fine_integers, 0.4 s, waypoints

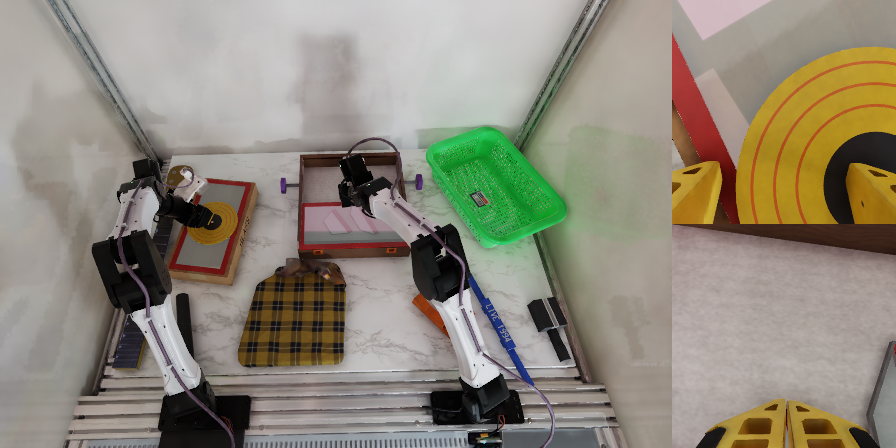R 570 -50 63, 61 9 -79, 16 -99 1, 0. L 506 387 76, 40 -32 -86, -56 -83 4, 59. Camera -104 1 986, 52 0 -85, -2 -100 -1
57042,-5047,6321,-29213,-2472,-10129,0,50561,38664,7591,27345,-8264,7240,5945

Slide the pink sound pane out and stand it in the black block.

49698,-5666,5441,-30366,-3452,-6139,0,47949,35117,7207,27358,-8357,6969,6034
